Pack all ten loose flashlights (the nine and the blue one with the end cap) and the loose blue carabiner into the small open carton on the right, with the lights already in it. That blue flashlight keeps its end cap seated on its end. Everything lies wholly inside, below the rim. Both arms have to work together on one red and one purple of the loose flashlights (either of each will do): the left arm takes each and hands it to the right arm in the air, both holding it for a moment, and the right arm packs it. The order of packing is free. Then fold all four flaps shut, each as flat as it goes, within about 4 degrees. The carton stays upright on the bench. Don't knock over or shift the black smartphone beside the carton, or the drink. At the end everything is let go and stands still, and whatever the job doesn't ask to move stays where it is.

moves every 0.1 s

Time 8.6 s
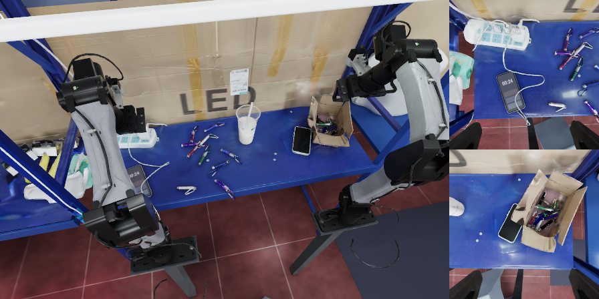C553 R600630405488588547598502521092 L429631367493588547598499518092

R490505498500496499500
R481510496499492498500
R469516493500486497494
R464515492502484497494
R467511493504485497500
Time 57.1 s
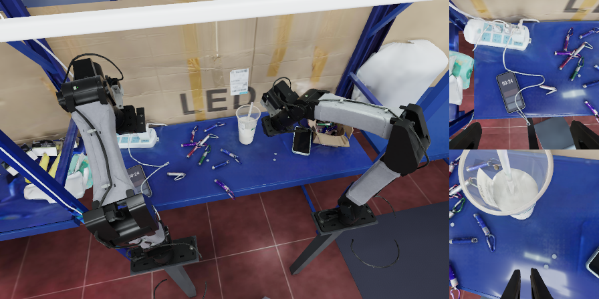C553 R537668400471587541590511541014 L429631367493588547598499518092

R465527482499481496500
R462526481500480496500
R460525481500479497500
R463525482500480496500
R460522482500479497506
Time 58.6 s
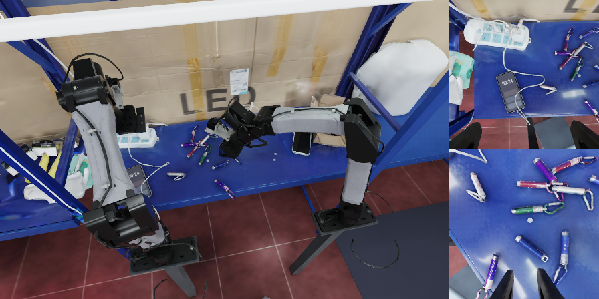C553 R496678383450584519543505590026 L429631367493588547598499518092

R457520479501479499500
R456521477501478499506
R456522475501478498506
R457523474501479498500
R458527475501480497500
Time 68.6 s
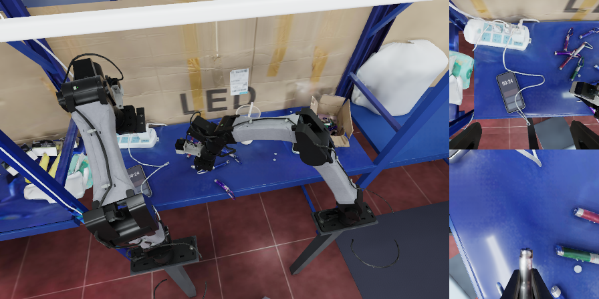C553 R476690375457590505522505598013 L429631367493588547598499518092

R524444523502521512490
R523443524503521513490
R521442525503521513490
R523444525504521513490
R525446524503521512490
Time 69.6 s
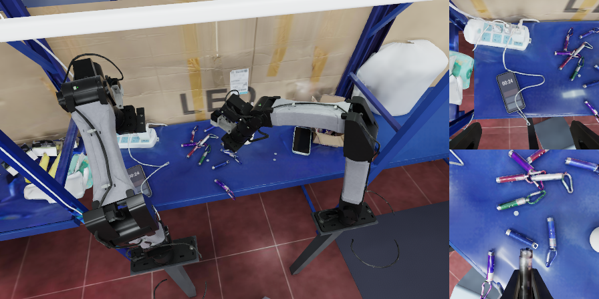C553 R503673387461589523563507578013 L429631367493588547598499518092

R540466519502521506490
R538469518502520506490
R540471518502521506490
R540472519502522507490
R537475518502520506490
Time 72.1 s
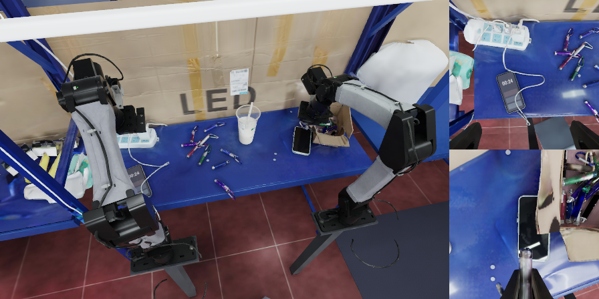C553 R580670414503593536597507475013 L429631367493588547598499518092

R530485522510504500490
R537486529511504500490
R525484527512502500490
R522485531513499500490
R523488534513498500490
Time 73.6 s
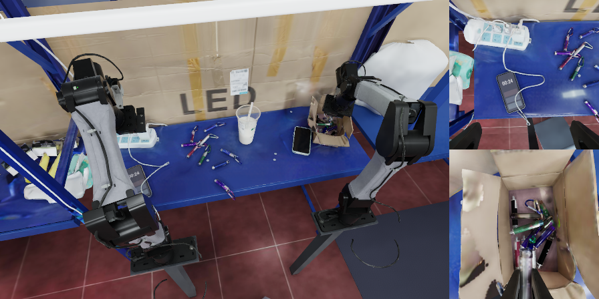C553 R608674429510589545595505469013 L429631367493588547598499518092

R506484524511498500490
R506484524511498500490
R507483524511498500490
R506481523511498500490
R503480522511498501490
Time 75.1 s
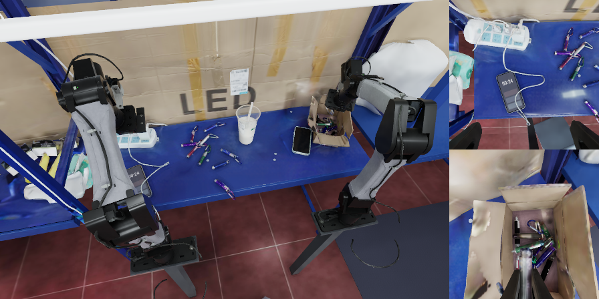C553 R610670437509584553596508472013 L429631367493588547598499518092

R500498498
R500498498
R500499498
R500498498
R500498498
R500499498
R500499498
hold
R501502498
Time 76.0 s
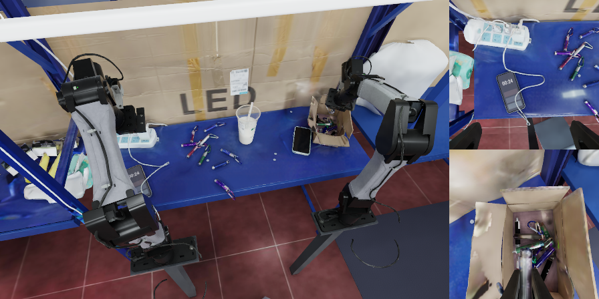C553 R610669437509584554596508472013 L429631367493588547598499518092

R500503498
R500503498
R501502498
R501502498
R500502498
R502512504
R503521508
R505533515
R506542521
R507548524
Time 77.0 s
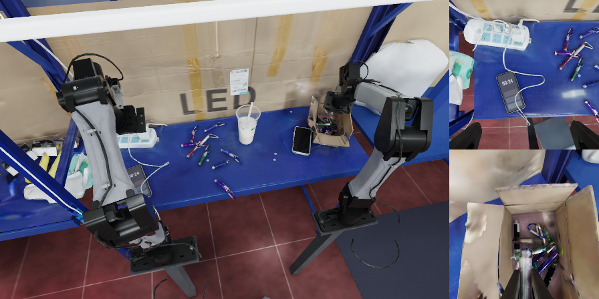C553 R611676439509584554595508471013 L429631367493588547598499518092

R506538519
R505530516
R504526513
R503529511
R503532509
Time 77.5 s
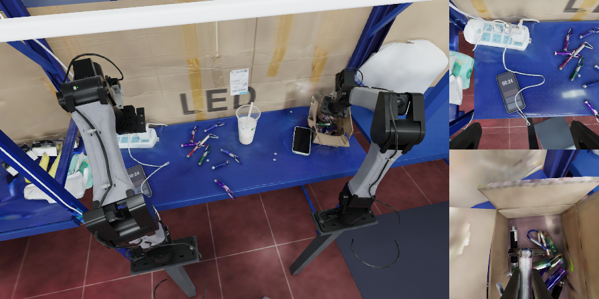C553 R611685443510583555595508471013 L429631367493588547598499518092

R503529508497499500490
R503522507
R503521505
R503521504
R502524504
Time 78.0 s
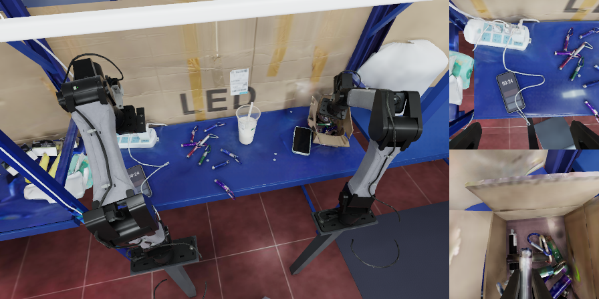C553 R612688445510583555595509470013 L429631367493588547598499518092

R502526503497498500490
R502526502497498500490
R502522502497498500490
R502519502497498500490
R502517502497498500490
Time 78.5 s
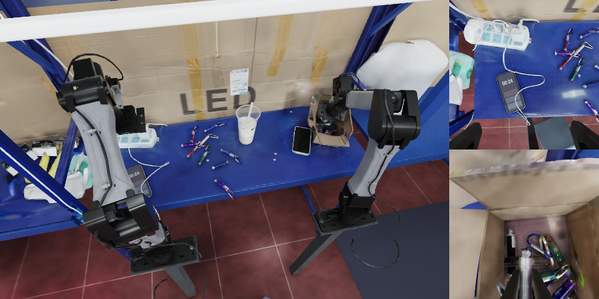C553 R612690445510583555595509470013 L429631367493588547598499518092

R501517501497498500490
R501517501497498500490
R501515500497498500490
R500508500
R499503500
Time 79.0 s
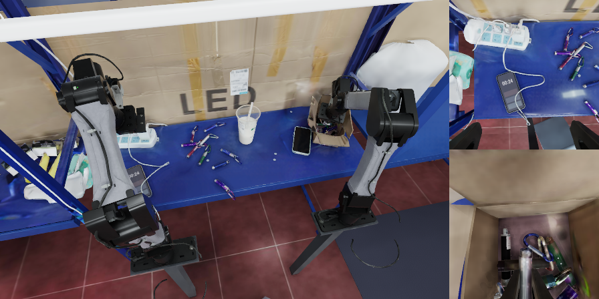C553 R613694445510584553595507471013 L429631367493588547598499518092

hold
hold
hold
hold
hold
R500500499500500500514
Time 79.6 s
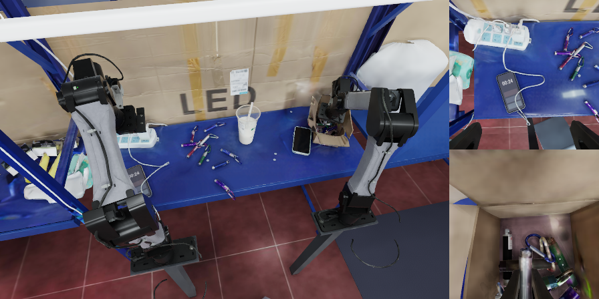C553 R612695446509584554596508472013 L429631367493588547598499518092

R500500500500500500511
R500500500500500500509
hold
hold
hold
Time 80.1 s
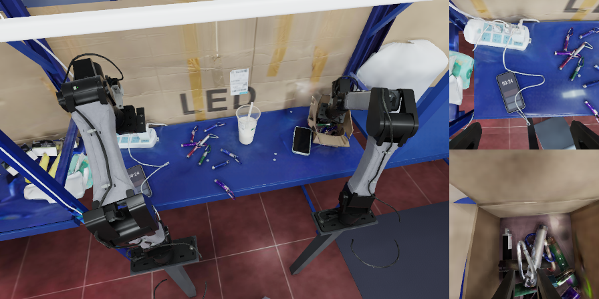C553 R612695445509584553596508472023 L429631367493588547598499518092

R499487497
R499474494
R497452486
R495429478
R484417471501500500500
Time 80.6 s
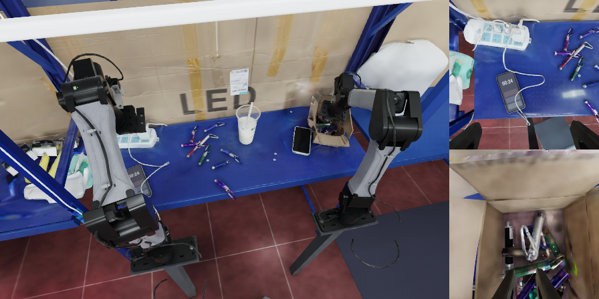C553 R612685442509584553596508472023 L429631367493588547598499518092

R485436475
R477452465495500501500
R470475462490501501500
R464480460490501501500
R462478462492501501500
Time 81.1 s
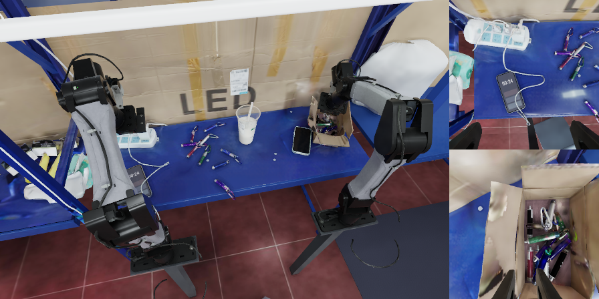C553 R601673433505587550597508477023 L429631367493588547598499518092

R474479469495503500500
R476479471495504500500
R474479470495503500500
R468478468495502500500
R475478472497502499500
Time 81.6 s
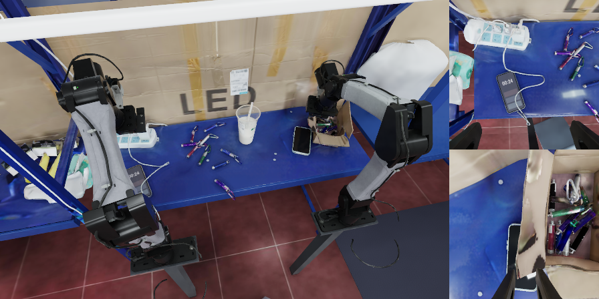C553 R587671425501591543598508480023 L429631367493588547598499518092

R476480472497500499500
R475483472498497499500
R468484470498493499500
R478483476499495499500
R480487477500491499500
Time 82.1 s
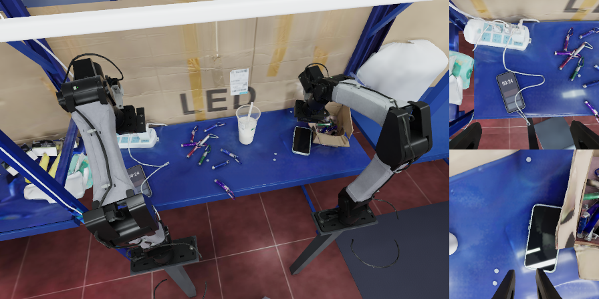C553 R574671418497592539599508490023 L429631367493588547598499518092

R479491478501486499500
R472494476502480499500
R467499475502474500500
R466500479503472501500
R466498483504471501500
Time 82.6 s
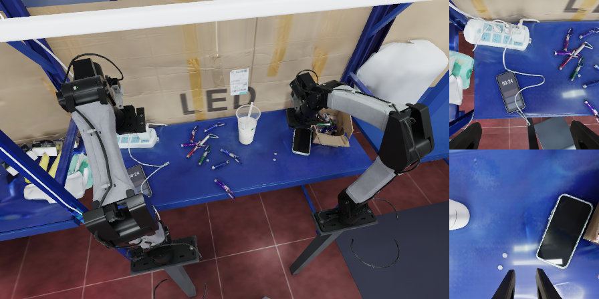C553 R564674411488593536599507514023 L429631367493588547598499518092

R464496484505471502504
R464495484505470502505
R465497484505470503500
R466498484504470503500
R466499484504469502500
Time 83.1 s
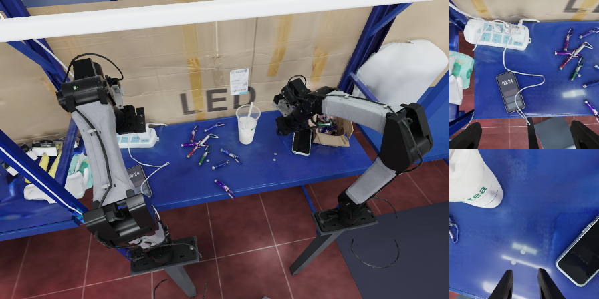C553 R553675406475591532588507547028 L429631367493588547598499518092

R465500483504469502500
R464503483503469502500
R465507482502469501500
R466509482501469500500
R466507482502469501500
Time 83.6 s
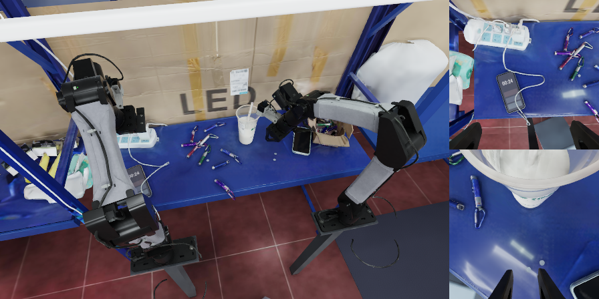C553 R541679401464591523565506575028 L429631367493588547598499518092

R465504483502468502500
R463501484503468503500
R462499485503468503505
R460496485503468504505
R460495485503469504500
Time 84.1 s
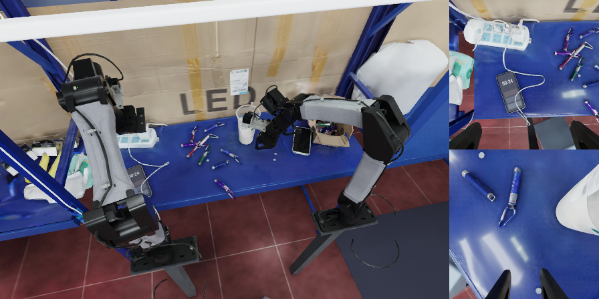C553 R530683396459591509534506594032 L429631367493588547598499518092

R461497483503469504500
R461498481502468503500
R462500480501468503500
R462500479501468502500
R465502475500469501500
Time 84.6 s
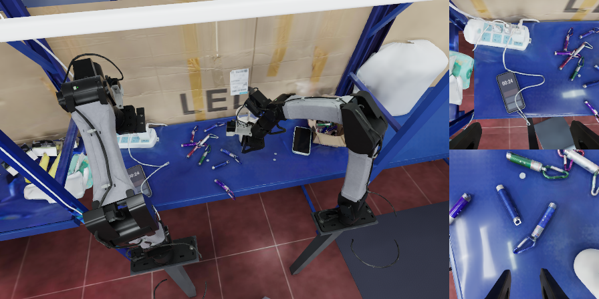C553 R516686393454589498499502600032 L429631367493588547598499518092

R466503472499469500505
R468504470498469499505
R479502474497477498500
R483503477496481498500
R486502480496484497500
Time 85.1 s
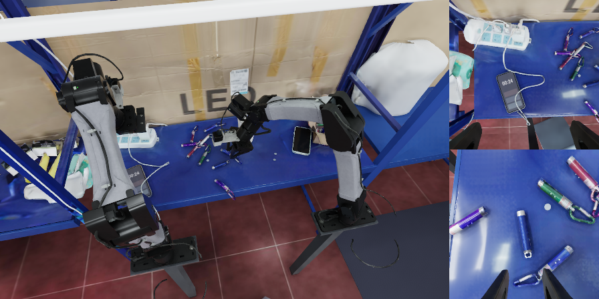C553 R504689389455588488470498595036 L429631367493588547598499518092

R483502482496486497500
R485503481496487497500
R491502480495489497500
R494500483495492497500
R495500485494495497500
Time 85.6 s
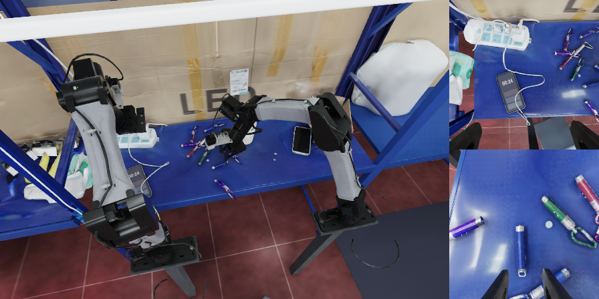C553 R498690389456589484460497592036 L429631367493588547598499518092

R495500487495496497500
R494500486494496497500
R494501486494496497500
R495500486494497497500
R499499484494497496500
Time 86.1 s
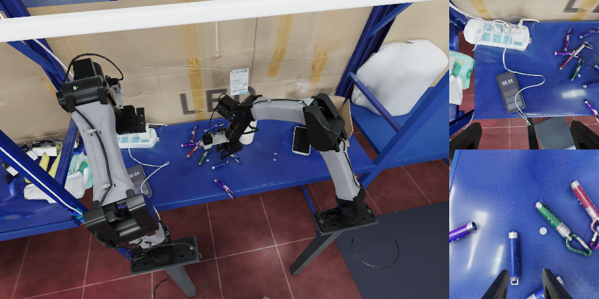C553 R495691390456588484459497591036 L429631367493588547598499518092

R501499483494497496500
R502498483495497497500
R502498484495497497500
R502498484495497497500
R502498485495498497500
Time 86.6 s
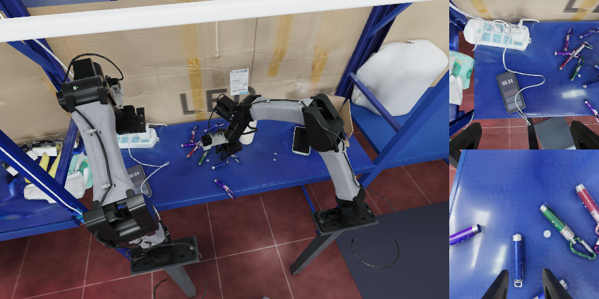C553 R494691388457589481458499591036 L429631367493588547598499518092

R503499490496499497500
R504501494497500498500
R503502498
R502501500
hold
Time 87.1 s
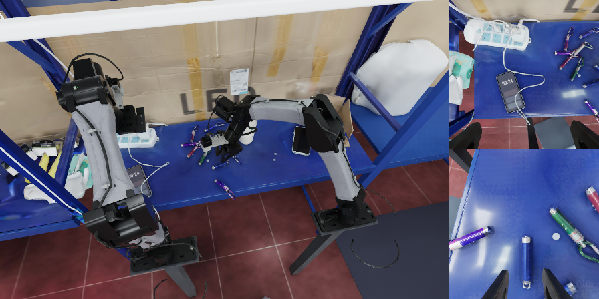C553 R495691386459589478456502590036 L429631367493588547598499518092

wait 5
R500509502500500500500
R500517502500499499500
R500517502
R500521501
R499519501
R497515502502499502500
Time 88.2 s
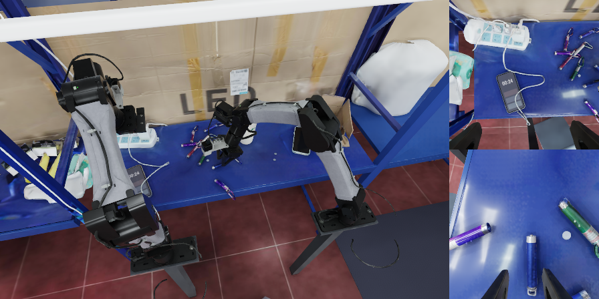C553 R496696385462589476457506590036 L429631367493588547598499518092

R495514503503499503500
R494512504503499503500
R494512504503499503500
R495510505502499503500
R496510504502499502500
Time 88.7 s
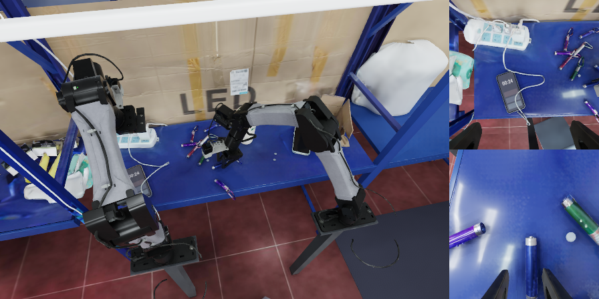C553 R496700385462589476457505590036 L429631367493588547598499518092

R496511504502499502500
R496510503502499502500
R497509503502499502500
R497507503502499502500
R497505503502499502500
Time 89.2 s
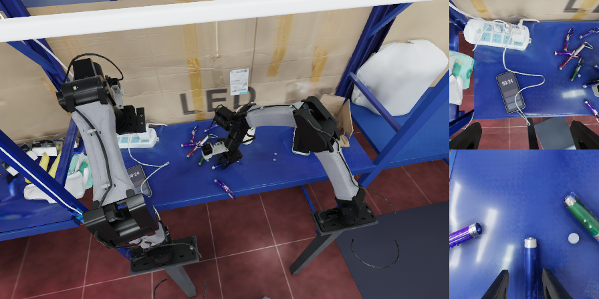C553 R496701385462589476457506590036 L429631367493588547598499518092

R497504503502499503500
R497504502502499502500
R497504502502499502500
R496502502502499502500
R498502503
